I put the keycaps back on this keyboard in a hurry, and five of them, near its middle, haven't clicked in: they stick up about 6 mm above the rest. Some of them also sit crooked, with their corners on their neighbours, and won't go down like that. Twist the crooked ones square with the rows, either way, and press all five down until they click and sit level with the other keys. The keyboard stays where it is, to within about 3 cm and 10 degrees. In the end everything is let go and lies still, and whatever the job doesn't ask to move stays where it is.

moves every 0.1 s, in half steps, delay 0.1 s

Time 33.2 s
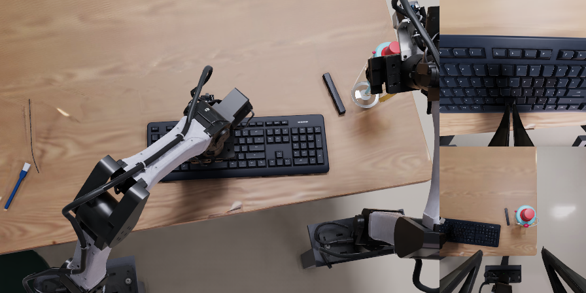C573 R578713357496589546598496517092 L489789329503600508600496506002

L494534494493500507500
L494538491492500509500
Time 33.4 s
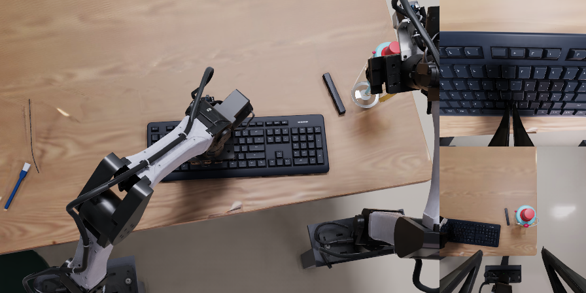C573 R578713357496589546598496517092 L488791328502600507600498506002

L492544490489500510500
L491550488489500510500
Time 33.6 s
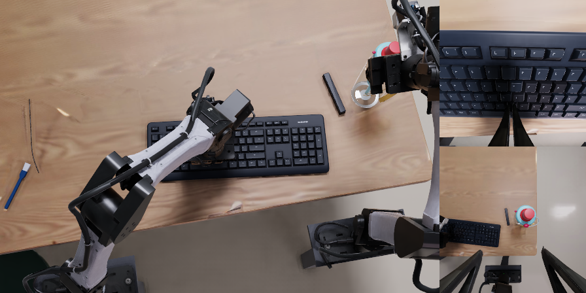C573 R578713357496589546598496517092 L488791328501600506600499506002

L488556485489500510500
L496514495499500502500
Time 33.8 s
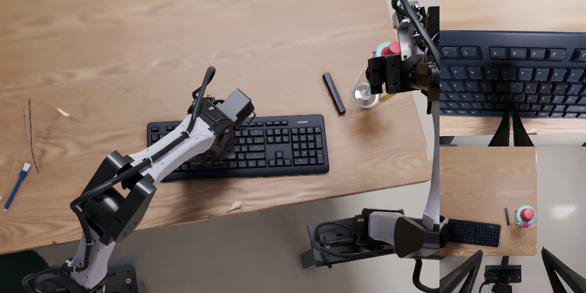C573 R578713357496589546598496517092 L488791328501600505600499506002

L503472502509500494500
L506446506514500490500
L509424508519500484500
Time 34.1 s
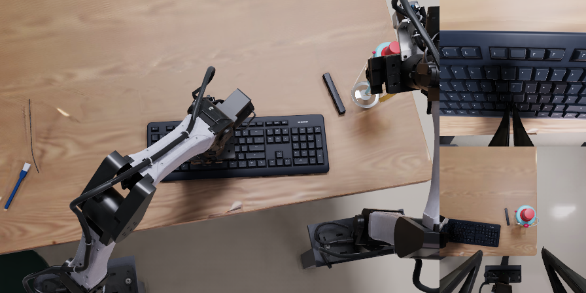C573 R578713357496589546598496517092 L488791329501600506600499506002

L511430502510502492500
L512446491498504503500
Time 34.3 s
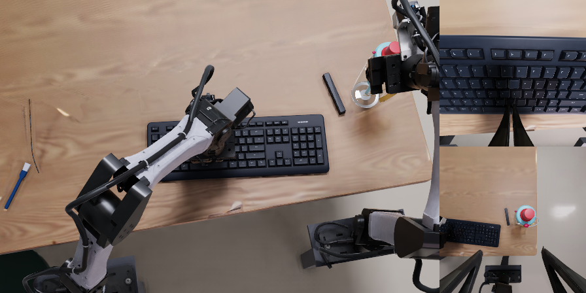C573 R578713357496589546598496517092 L489788329504600509600496506002

L520472498497504505500
L529494511
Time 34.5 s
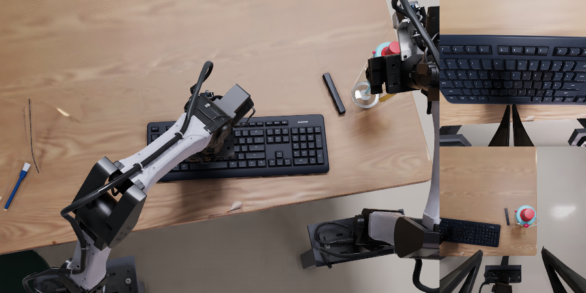C573 R578713357496589546598496517092 L489783329502600507600498506002

L523504505
L517500499
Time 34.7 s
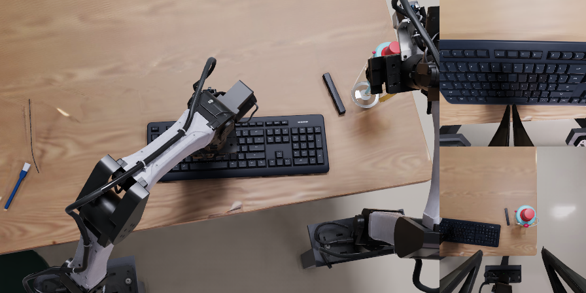C573 R578713357496589546598496517092 L490784330501600506600498506002

L515492498
L515490498
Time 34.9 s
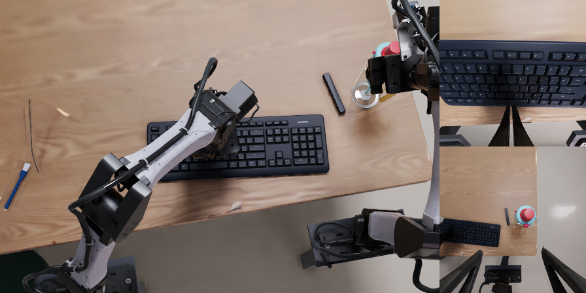C573 R578713357496589546598496517092 L490784330501600506600499506002

L514490497
L511492497
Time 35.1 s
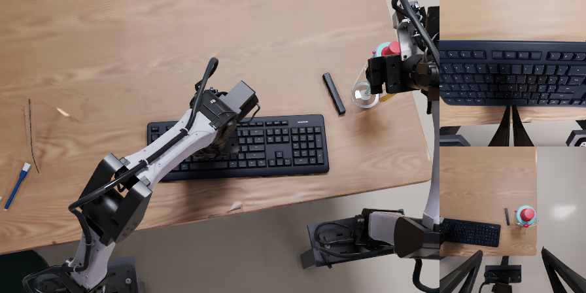C573 R578713357496589546598496517092 L491784330501600507600498505002

L506494499
L502496501
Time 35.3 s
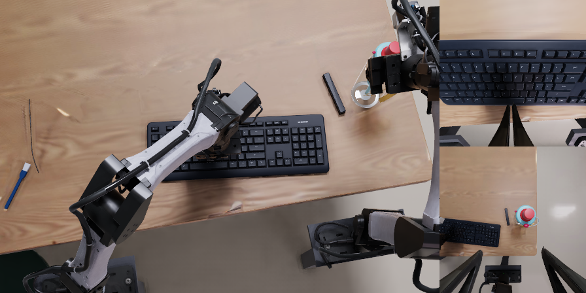C573 R578713357496589546598496517092 L492784330502600507600498504002

hold
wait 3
L502480497503500499540
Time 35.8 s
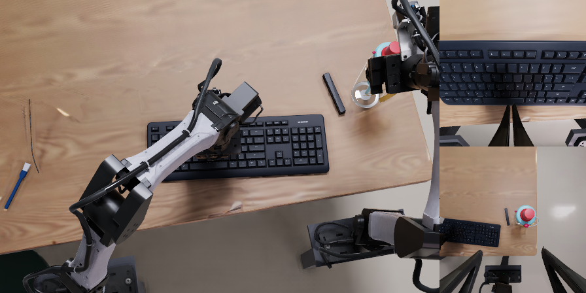C573 R578713357496589546598496517092 L492783330502600508600498505002

L501462494506500499540
L503440483513500498540
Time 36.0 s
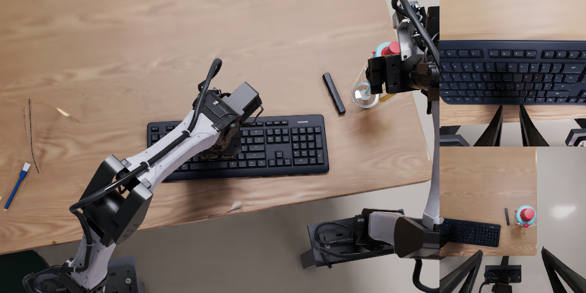C573 R578713357496589546598496517092 L492783329501600507600499505032

L502420473518500497540
L503404462522500495539
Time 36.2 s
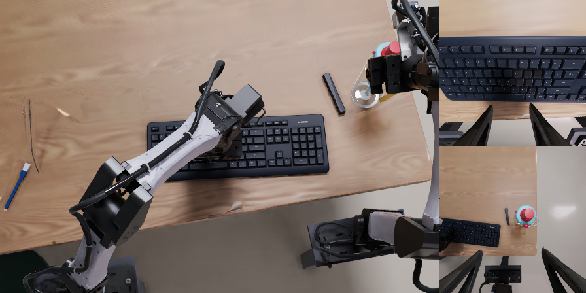C573 R578713357496589546598496517092 L492780328500600509600500504062

L500404455522500495519
L492428460517498499505
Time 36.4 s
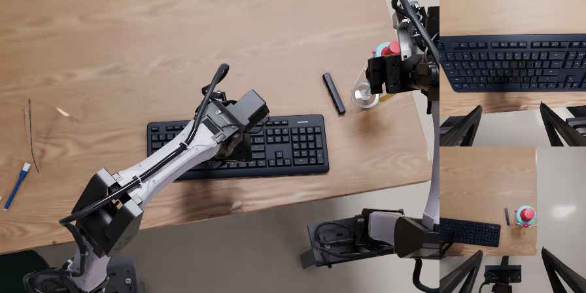C573 R578713357496589546598496517092 L494772325502599515600498503088

L487454468511496502500
L484480483505496503500
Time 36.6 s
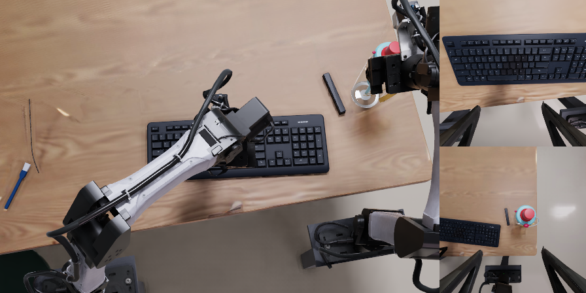C573 R578713357496589546598496517092 L494766322503598519600497502091

L485490491
L487492494
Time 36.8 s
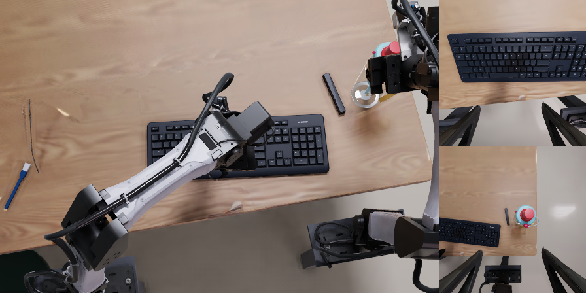C573 R578713357496589546598496517092 L494765321501598520600498503091

L487492494
L488492493
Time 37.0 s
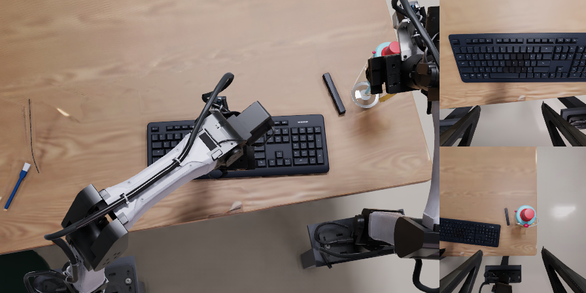C573 R578713357496589546598496517092 L494765321501598520600498503091

L488492493
L490494494
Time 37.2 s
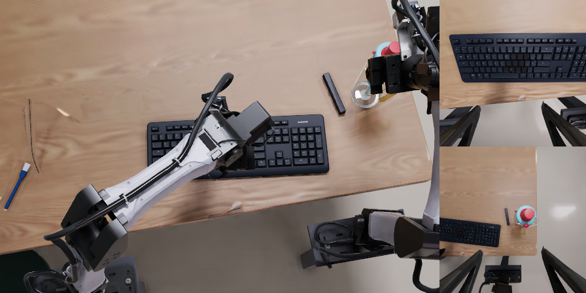C573 R578713357496589546598496517092 L493765321501598520600498503091

L493496496
L495500497
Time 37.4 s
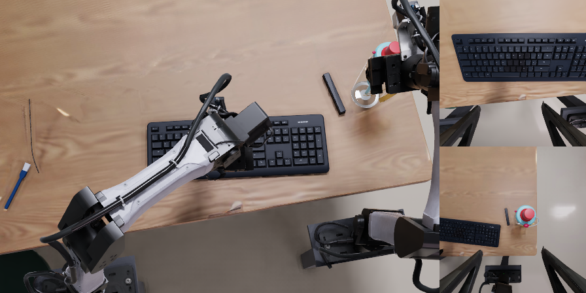C573 R578713357496589546598496517092 L493764320501598521600498503091

L497502498
hold
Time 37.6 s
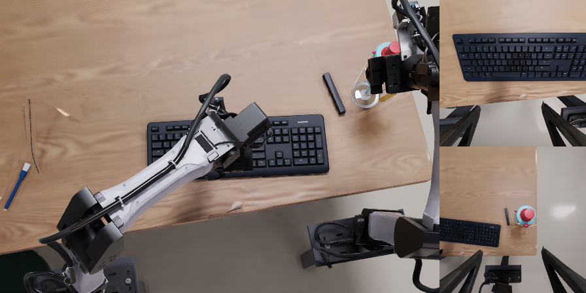C573 R578713357496589546598496517092 L492764320501598521600498503091

hold
hold
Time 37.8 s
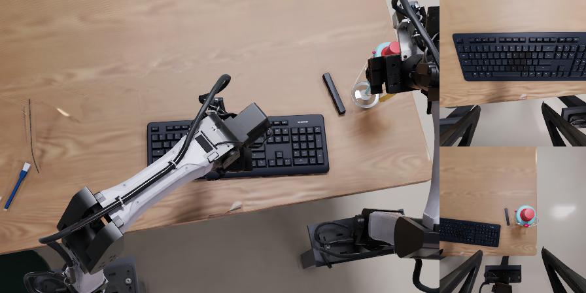C573 R578713357496589546598496517092 L492764320501598521600498503091

hold
hold
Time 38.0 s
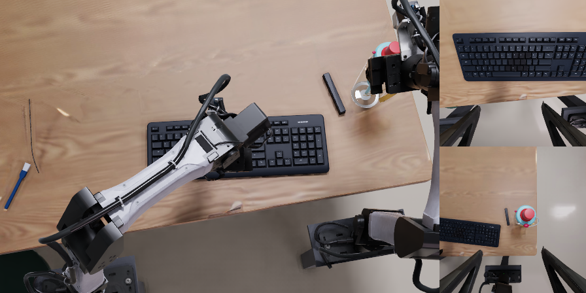C573 R578713357496589546598496517092 L492764320501598521600498503091

hold
hold
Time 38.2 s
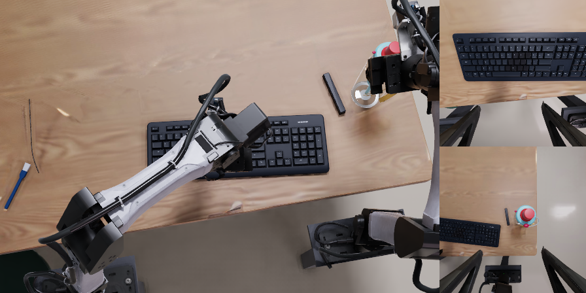C573 R578713357496589546598496517092 L492764320501598521600498503091

hold
hold
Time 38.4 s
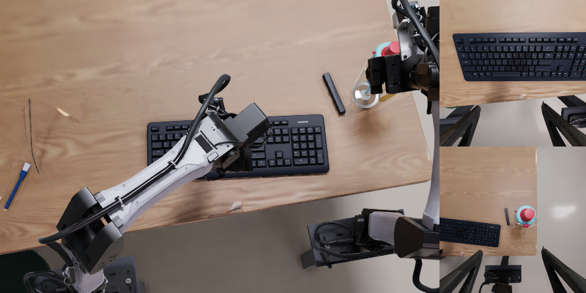C573 R578713357496589546598496517092 L492764320501598521600498503091

hold
hold
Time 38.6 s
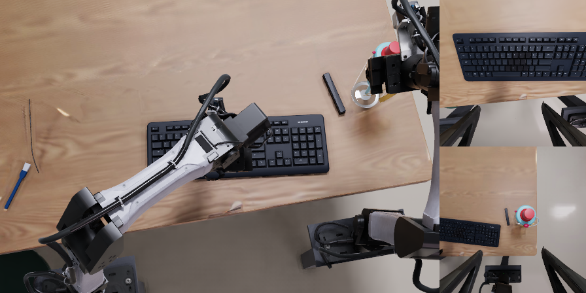C573 R578713357496589546598496517092 L492764320501598521600498503091

hold
hold
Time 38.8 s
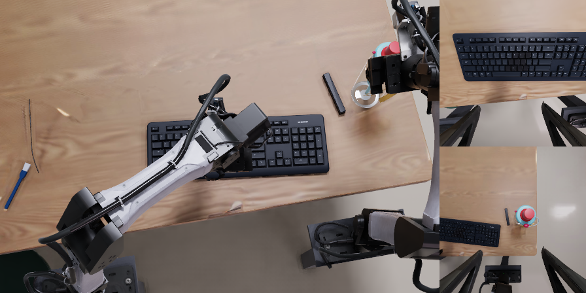C573 R578713357496589546598496517092 L492764320501598521600498503091

done
